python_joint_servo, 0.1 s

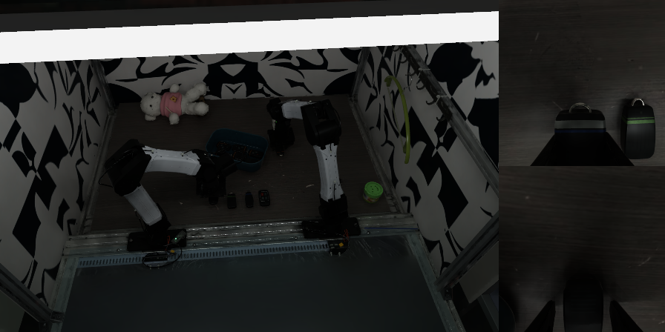R joints 20 119 85 -47 3 15, 398 -173 17, 15 0 -99, 7 -100 1, 50. L joints -64 80 44 -45 -17 -59, 153 105 50, 32 -2 -95, -5 -100 1, 39. Camera -668 36 1138, 65 -5 -75, -8 -100 0
right.servo_j([0.340, 2.075, 1.477, -0.824, 0.054, 0.264])
right.gripper.move(0.050)
left.servo_j([-1.119, 1.391, 0.775, -0.778, -0.290, -1.023])
left.gripper.move(0.039)

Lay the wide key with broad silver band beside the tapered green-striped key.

left.servo_j([-1.138, 1.425, 0.709, -0.700, -0.311, -1.090])
left.gripper.move(0.000)
